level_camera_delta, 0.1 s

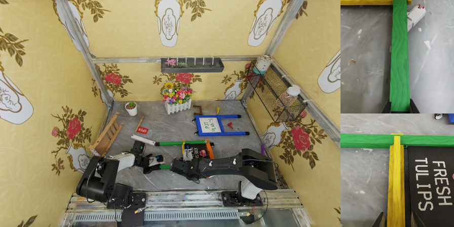R 85 824 344, -1 72 69, 100 -1 3, 31. L -83 865 312, 70 71 3, 4 -1 -100, 20. Camera 889, -1 76 65, 100 1 0

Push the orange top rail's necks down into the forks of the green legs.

R500500501501500500501 L499501498499500502481
